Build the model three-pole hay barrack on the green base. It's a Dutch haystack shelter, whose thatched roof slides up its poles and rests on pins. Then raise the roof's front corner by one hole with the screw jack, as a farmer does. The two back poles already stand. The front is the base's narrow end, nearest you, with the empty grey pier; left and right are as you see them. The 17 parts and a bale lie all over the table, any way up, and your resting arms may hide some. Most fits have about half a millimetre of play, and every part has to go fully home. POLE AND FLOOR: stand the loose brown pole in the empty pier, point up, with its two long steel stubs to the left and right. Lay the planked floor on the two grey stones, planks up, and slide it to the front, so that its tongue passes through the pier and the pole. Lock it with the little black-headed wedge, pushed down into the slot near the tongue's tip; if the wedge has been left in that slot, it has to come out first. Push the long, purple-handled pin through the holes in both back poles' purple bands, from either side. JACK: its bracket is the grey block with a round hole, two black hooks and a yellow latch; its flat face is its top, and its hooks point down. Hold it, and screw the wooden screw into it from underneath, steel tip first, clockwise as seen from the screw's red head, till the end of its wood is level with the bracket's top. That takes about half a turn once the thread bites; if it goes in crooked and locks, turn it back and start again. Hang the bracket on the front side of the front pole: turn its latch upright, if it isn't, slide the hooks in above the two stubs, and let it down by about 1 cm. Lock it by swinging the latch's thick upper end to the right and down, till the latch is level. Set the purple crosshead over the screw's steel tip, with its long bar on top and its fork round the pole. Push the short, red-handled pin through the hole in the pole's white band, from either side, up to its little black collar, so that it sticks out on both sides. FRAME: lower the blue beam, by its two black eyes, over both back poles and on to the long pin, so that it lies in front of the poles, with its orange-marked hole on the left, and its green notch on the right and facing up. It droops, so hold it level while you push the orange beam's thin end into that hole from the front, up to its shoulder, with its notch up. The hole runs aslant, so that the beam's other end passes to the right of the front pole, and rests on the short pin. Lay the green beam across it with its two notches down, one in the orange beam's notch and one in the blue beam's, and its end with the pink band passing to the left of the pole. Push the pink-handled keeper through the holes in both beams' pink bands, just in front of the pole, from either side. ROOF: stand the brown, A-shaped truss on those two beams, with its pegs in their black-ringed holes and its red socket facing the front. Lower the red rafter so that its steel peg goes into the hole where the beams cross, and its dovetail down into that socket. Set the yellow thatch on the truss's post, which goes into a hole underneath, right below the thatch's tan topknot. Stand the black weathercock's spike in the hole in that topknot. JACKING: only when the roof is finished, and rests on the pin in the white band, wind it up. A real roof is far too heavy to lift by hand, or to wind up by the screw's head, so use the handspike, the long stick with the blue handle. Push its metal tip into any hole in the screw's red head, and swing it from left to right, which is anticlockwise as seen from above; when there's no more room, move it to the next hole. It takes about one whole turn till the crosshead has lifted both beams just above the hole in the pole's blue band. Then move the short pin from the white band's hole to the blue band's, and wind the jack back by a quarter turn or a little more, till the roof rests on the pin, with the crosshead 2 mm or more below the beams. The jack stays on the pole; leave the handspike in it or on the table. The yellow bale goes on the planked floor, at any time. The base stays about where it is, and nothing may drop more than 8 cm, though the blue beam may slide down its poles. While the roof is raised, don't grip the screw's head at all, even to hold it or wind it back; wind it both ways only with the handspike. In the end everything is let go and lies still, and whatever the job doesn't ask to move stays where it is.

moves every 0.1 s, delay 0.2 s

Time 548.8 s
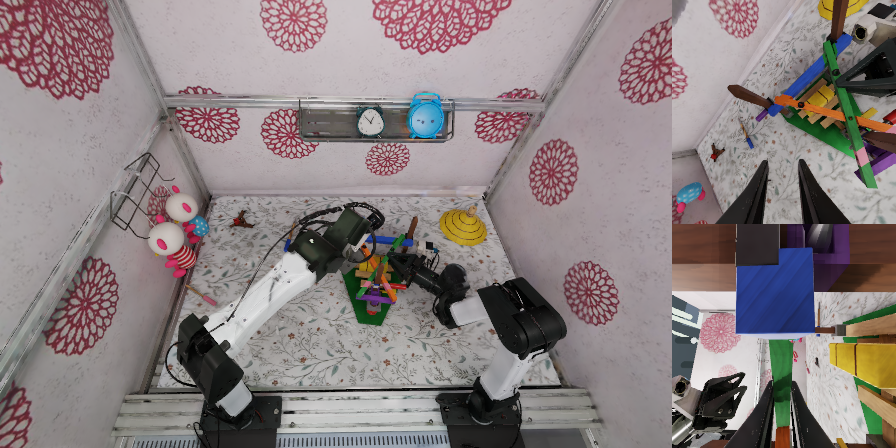C552 R540685370420499559498600500016 L510663364520576562564538434032

R499505500
R499505500
R500505500
R500505500
R500505500
R500505500
R500505500
R500505500
R500505500
R500502500
R500500500500500500490
R500500500500500500516
R500500500500500500516
R500500500500500500514
R500494500
R500493500
R499493500
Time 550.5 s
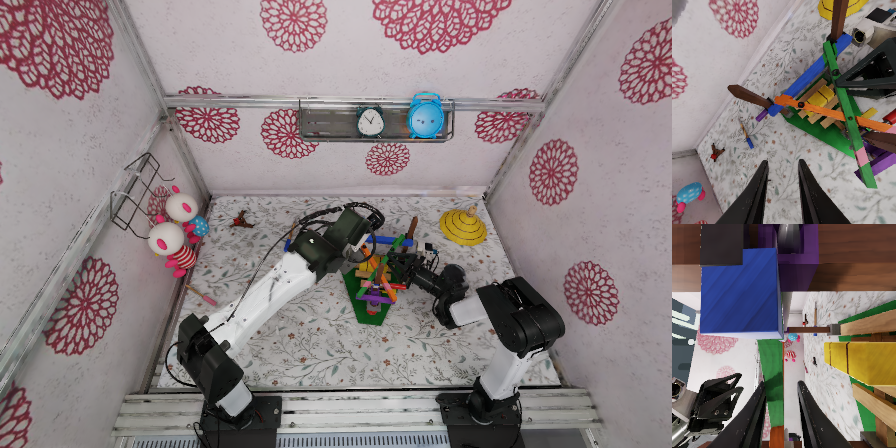C552 R540687370420501559499600498031 L510663364520576562564538434032

R504491493503498502500
R509490485504496502500
R516491481503497502500
R521492481502498501500
R519493484
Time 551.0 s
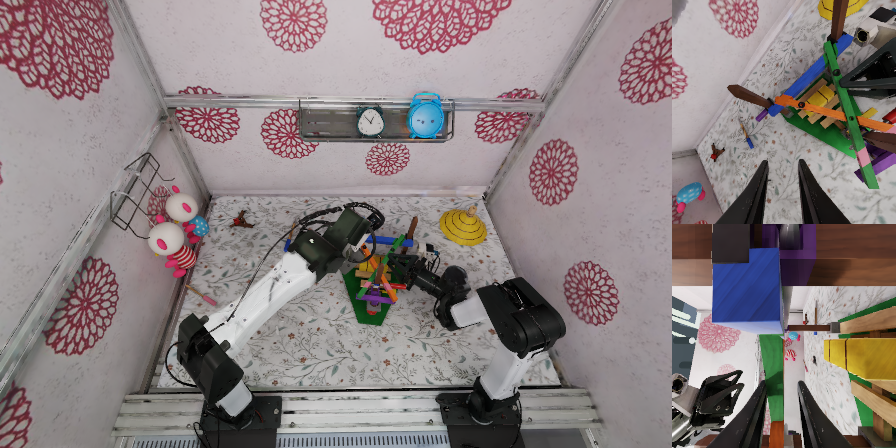C552 R542687368419500559499600499031 L510663364520576562564538434032

R515491487502498501500
R510490491503499502500
R509490493503500502500
R505490495503500502500
R503488497504499502500
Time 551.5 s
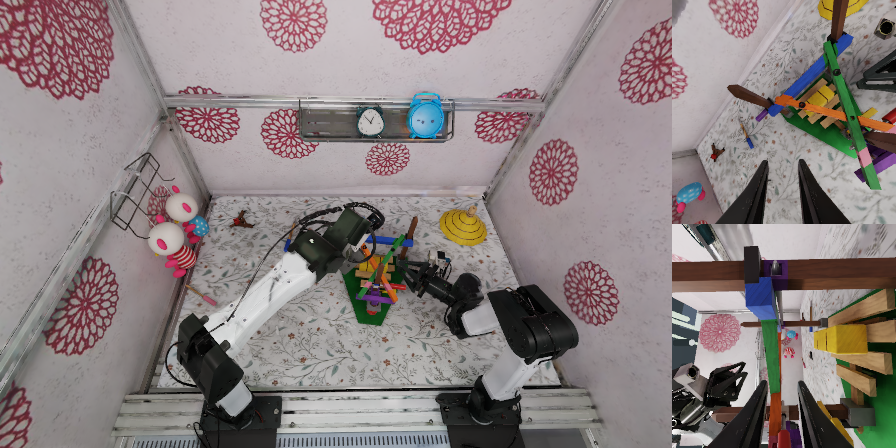C552 R549689364420502560500600497031 L510663364520576562564538434032

R501486498504499502500
R501486498504499502500
R501487499504499502500
R501488499504499502500
R501490499503499501500
